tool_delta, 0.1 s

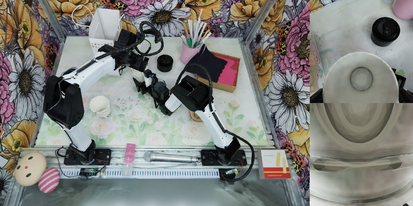R -60 840 604, -60 3 80, 80 0 60, 73. L -69 710 599, 28 78 56, 89 0 -45, 93. Camera 889, 2 89 46, 100 -2 0

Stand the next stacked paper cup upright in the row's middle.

R500500500500500500497 L510500506500503500501
